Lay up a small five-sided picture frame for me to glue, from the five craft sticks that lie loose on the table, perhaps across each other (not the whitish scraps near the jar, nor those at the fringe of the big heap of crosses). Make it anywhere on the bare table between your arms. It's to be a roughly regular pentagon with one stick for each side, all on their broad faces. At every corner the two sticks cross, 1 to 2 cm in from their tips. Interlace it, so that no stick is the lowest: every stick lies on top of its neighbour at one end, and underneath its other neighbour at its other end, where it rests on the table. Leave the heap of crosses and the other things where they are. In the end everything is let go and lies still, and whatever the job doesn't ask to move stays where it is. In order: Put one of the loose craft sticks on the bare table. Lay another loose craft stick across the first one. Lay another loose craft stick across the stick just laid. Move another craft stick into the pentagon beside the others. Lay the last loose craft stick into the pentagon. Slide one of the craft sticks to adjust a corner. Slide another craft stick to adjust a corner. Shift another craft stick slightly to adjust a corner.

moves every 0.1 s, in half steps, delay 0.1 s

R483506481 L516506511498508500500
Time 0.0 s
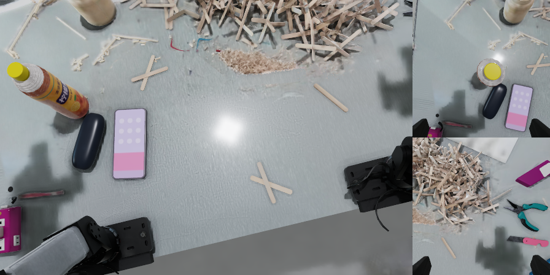C577 R573602338490588546598500521095 L398601295487588545597502524095

R468514464496498499500 L533510520498518500500
R454524443494498499489 L545520529496526499491
R451524434494500499489 L553530534494532499491
R454528428494502499493 L552534536492534499495
R458534431493504497492 L552536538492536499493
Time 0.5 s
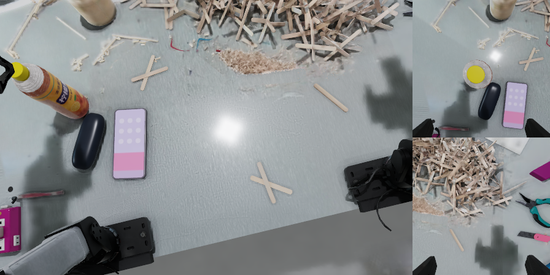C577 R564606330488590542597501526084 L404604299493590544599502512086

R460538433491506496492 L552536538492536499493
R463540436491508496500 L554538537492536499500
R465542436491510496493 L554540537492538499494
R467544437491510494493 L555542535492538499494
R469544437491510494500 L553542534492538499500
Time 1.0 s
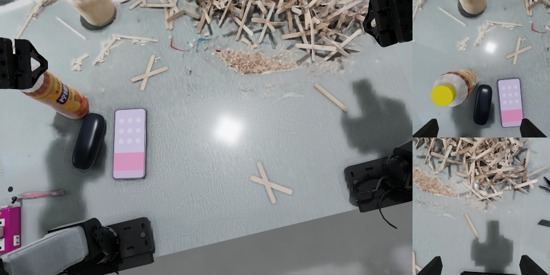C577 R553614317487592536595501530072 L414612306502592538600502490076

R471546440489512494493 L551544532492538499494
R470546442489512494493 L549544530492538500494
R470546442491512494500 L550546528492538500500
R470548442491512494493 L550548528490538500493
R470548445491514494493 L548550527490538500494
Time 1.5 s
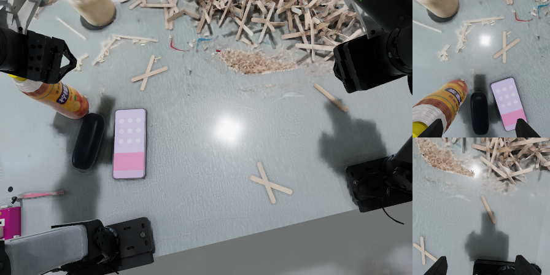C577 R543624303489596527594501533063 L422620311508595531595502469067

R469548449493514495500 L546552527490538500500
R466550451493512495493 L545552523489538502494
R464554451493510495493 L543552520489538502494
R463552450493510495500 L543554520489538502500
R463552450491510494493 L539554520489538504493
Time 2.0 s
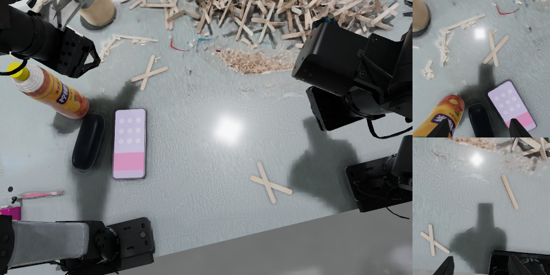C577 R535635291492598520594501534052 L430630317511597523586502449057

R461554450491510496493 L537556517489538504494
R461554448489508496500 L537556517489538506500
R460556444489506496493 L534554516489538506494
R458556441487506495493 L531554518488538508494
R458558441487506495500 L527552519490538508500
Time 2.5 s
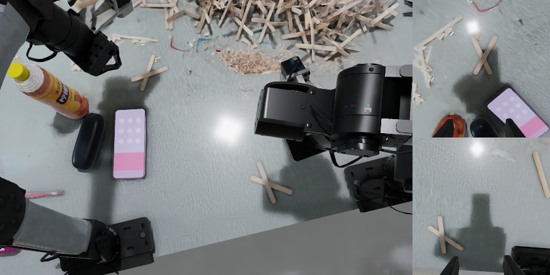C577 R526646281496599514594499534041 L437641320512599512573500431047

R458558441487506495494 L527548521492538511494
R458558441485504495494 L525546521494538511494
R462556444487504495500 L523544519494536511500
R475540459489504496500 L516532513496528509500
R482534466491504496495 L514532513496526509494
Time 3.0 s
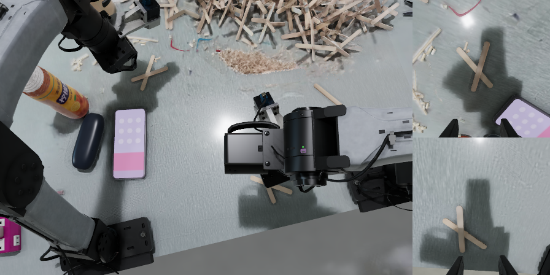C577 R518656271498600507594499534034 L441651323509599505558499418040

R487528471493502497495 L512534512496526509494
R489528472493502495500 L514536513494528509500
R495526473493500493500 L515536509492526509500
R500520480495502493500 L511524506495520507500
R505512487497502493500 L507518503497516506500
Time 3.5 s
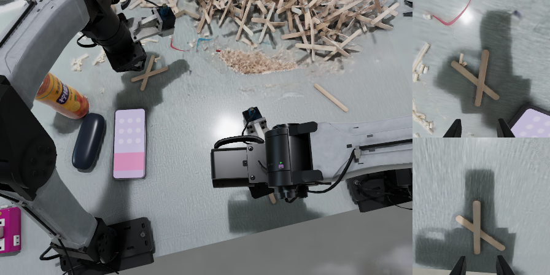C577 R512662265498600501594502533030 L444659326504600502544500410035

R507506493499502494500 L506514503497514506500
R511504496499500494500 L507518503495514505500
R513504496499500494500 L508522500493516505500
R513504496500500492500 L508522500493516505500
R515504497501500492500 L508518500495514505500
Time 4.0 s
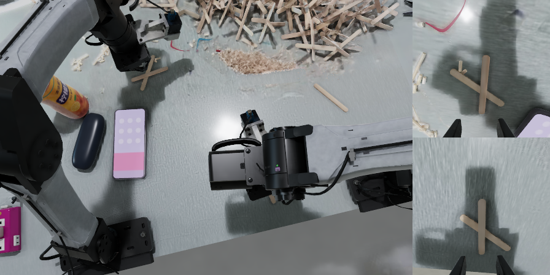C577 R511663264497600500594503533030 L444662327501600501539501408035

R514504499501500492500 L506512499495510503500
R513502498501500494500 L506508499495508503500
R512500502 L505506497495506503500
R508500501 L505504497496504501500
R506500501 L505504497496504501500
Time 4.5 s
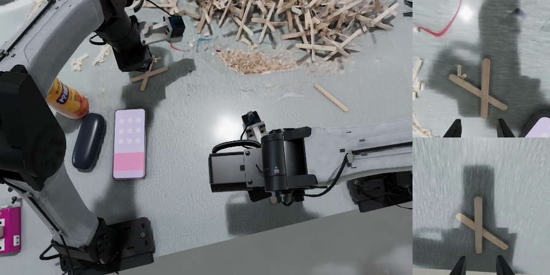C577 R513663263500600500594500533030 L445664328500600501534501406035

L503504494494504501500
L503502494494504501500
L501502492
L500500492
L500500492
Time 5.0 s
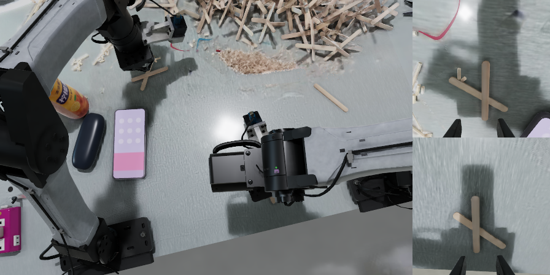C577 R513663263500600500594499533030 L445665328499600500533500405035

hold
hold
hold
hold
hold
R500518478500500500488
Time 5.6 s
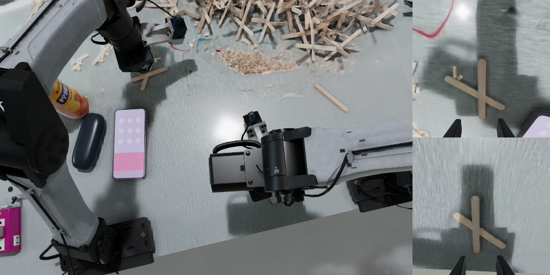C577 R513663263501600500594499533030 L445665327499600498532499405035

R501530460500502500488
R501538449500502500493
R494528464
R487528483499506506500
R484530497499506506500
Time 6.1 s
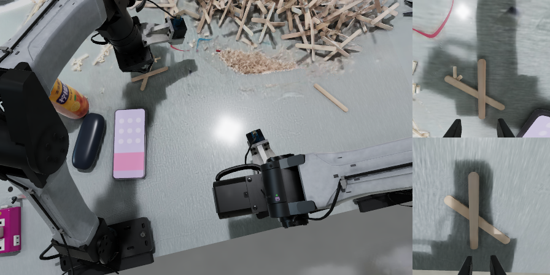C577 R516668256503600501594497534018 L445665327499600498532499405035

R486526499499504506500
R486524499
R484520499499502506500
R486520499
R488518500
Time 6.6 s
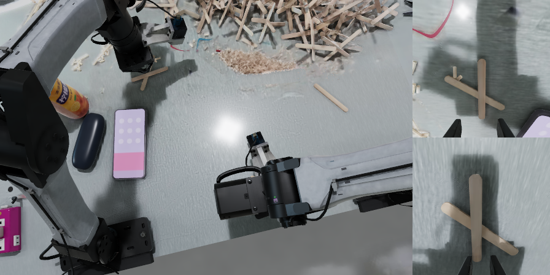C577 R515673256502600501594498533018 L445665327499600498532499405035

R490514500
R490512500
R490512500
R492516500
R492518500
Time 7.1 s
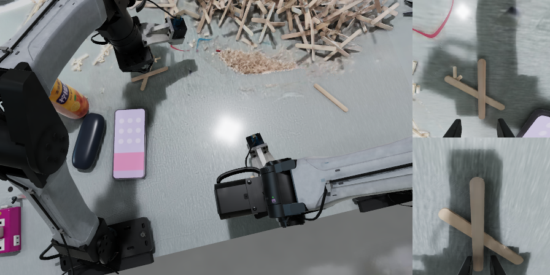C577 R515675256502600501594498533018 L445665327499600498532499405035

R492516500
R490510500
R492510500
R490510500
R490510500
R490508500
R490508500
R490510500
R490510500
R490508500 L490524498500498500485
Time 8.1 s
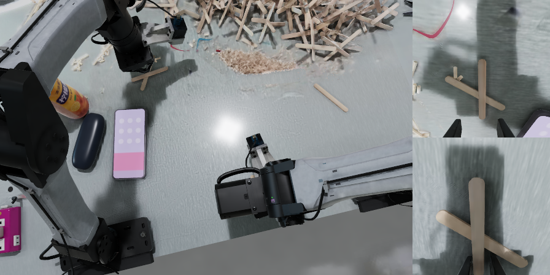C577 R515676256502600501594498533018 L445665327499600499532499405035

R490506500 L479548494500498500485
R490506500499502504488 L479556492500498500492
R490506500499502504488 L485550493
R494502501500502502495 L489532506
R496498501 L491524506
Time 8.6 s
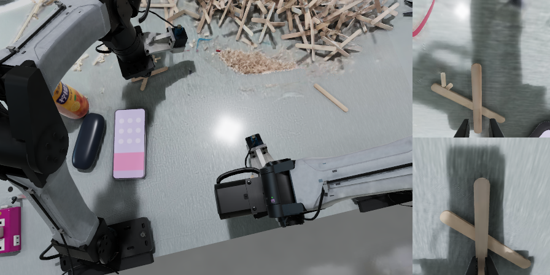C577 R514676256501600500595499533008 L445671326499600499532499405020

R496472501 L489522502
R496444501 L489524496
R488438498500492502500 L489528494
R477440494499484506500 L487532492
R472452489499468504500 L487528492
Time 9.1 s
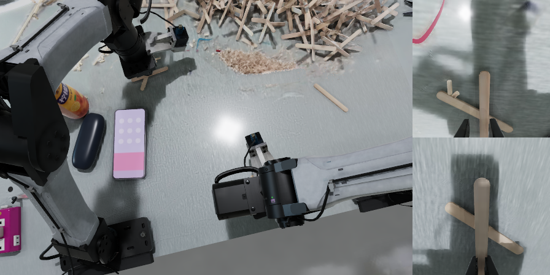C577 R514672256502600500594498533008 L445673327500600501532501405020

R472458485500456500500 L487522492
R464462483500448500500 L489516494
R463470483500444500500 L489514494
R466480484500444498500 L487512492
R470484484500444498500 L487512492
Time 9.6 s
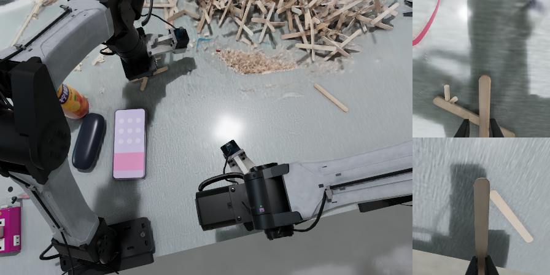C577 R508665253500600500583500555008 L445675327500600501532501405020

R476486487500456500500 L489512492
R476490489500462500500 L493508495
R478492490500466500500 L499504496
R474492489500466502500
R476492489500470502500
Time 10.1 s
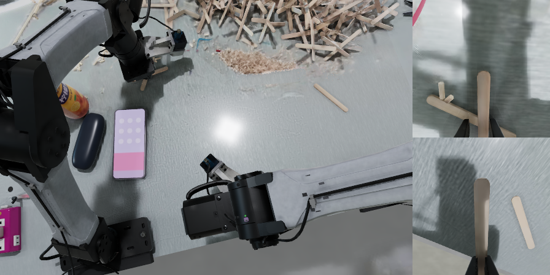C577 R504664251501600501569499572008 L443676326499600499533500406020

R475494491500470502500
R473496491500470502500
R475496491500474502500
R481496494500480502500
R485494495499488504500
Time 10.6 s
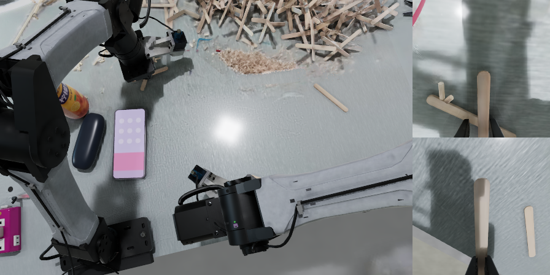C577 R501664249502600501556498583008 L443676326499600499533500405020

R486494497499492504500
R486494497499494504500
R486494497
R486494497
R486494497
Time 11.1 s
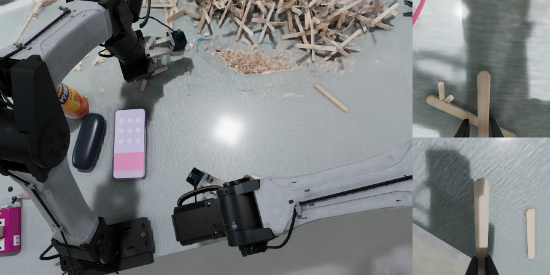C577 R501664249501600501553499585008 L443676326499600499533500405020

R490496498
R496498499
hold
hold
R498530500 L500504498
R498560500 L500508498
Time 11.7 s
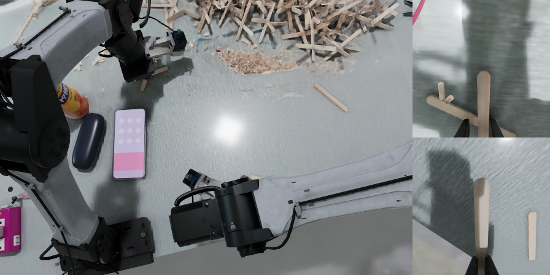C577 R500664249500600500552500585008 L443676326499600499533500405020

R500570500 L500510498
R506566501 L498510498
R498548500 L498508500
R494530499 L498510498
R496522499 L500510498
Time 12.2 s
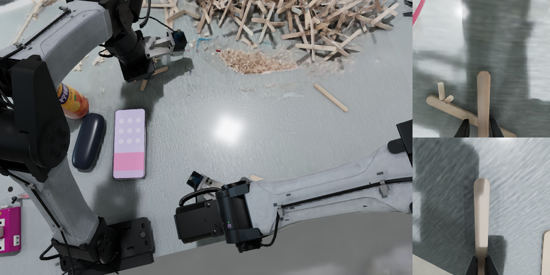C577 R500674249501600501552499585008 L443676326499600499533500405020

R502516500 L500510498
R506512501 L500510498
R507512503 L500510498
R509512504 L500510498
R510512502501500496516 L498510498
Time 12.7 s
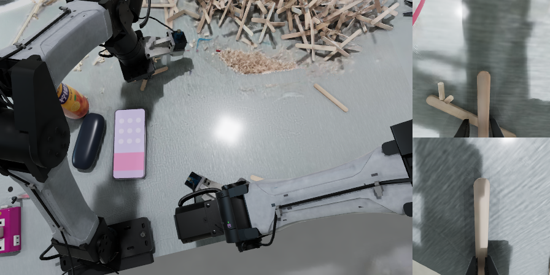C577 R498675248499600500552500585008 L443676326499600499533500405020

R510510502501500496516 L498510500
R506484501500502498511 L498510498
R504456501 L500510498
R513440517 L500510498
R516426532500504502500 L500510498
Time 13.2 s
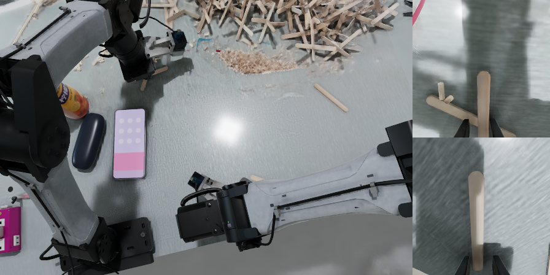C577 R501675249502600501552498585023 L443676326499600499533500405020

R529422552499506506500 L500510498
R540428567499508504500 L500510498
R554440571500508500500 L498510498
R564458571501506496500 L498510498
R566468571501504496500 L498510498
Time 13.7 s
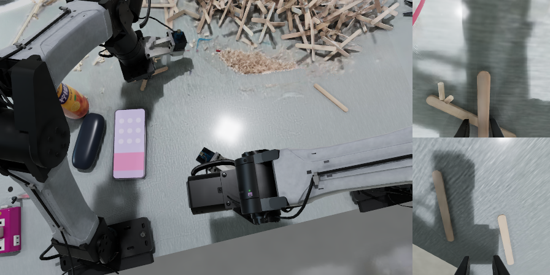C577 R506664259499600500556500583023 L443676326499600499533500405020

R566474571500504498500 L500510498
R564478573500504500500 L500510498
R562482571500504500500 L500510498
R560484570500504500500 L498510498
R559486568 L498510498
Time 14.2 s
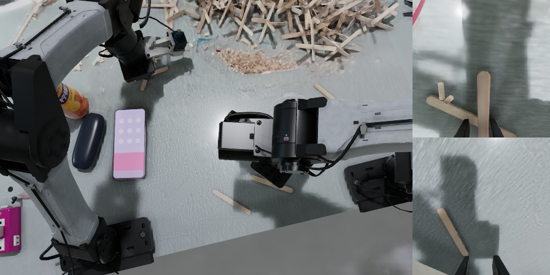C577 R518662274501600501561499579023 L443676326499600499533500405020

R560488568500502502500 L500510498
R560488568 L500510498
R560490568500500502505 L500510498
R559492566500500502505 L498510498
R557494564500500500500 L498510498
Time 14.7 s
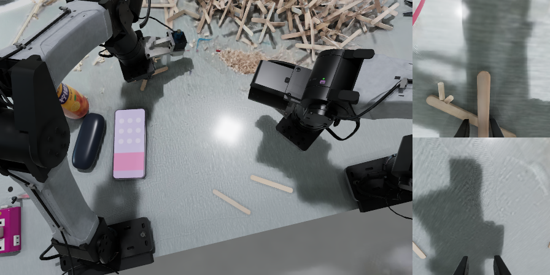C577 R529662289500600501566499575026 L443676326499600499533500405020

R558496562 L498510498
R550498558500496502500 L500508498
R546498549500496502500 L500508498
R535498541 L500510498
R521496528501494504500 L500510498
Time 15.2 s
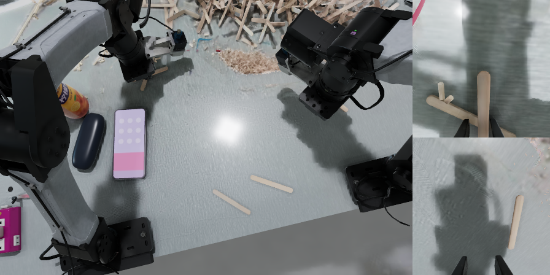C577 R540663301502600500570499572027 L443676326499600499533500405020

R516500523501496504500 L498510498
R512500521 L498510498
R513502519 L498510498
R511502518 L500510498
R509502516499500504500 L500510498
